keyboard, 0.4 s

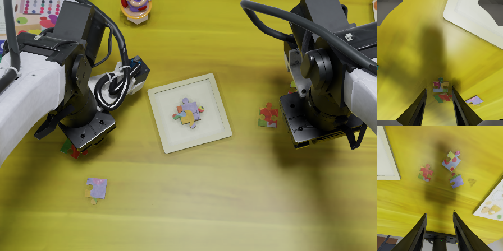R 159 775 240, 0 100 0, 96 0 29, 45. L -166 833 267, 0 100 2, 62 1 -79, 45. Camera 853, -1 95 31, 100 2 0

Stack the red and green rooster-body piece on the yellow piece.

-
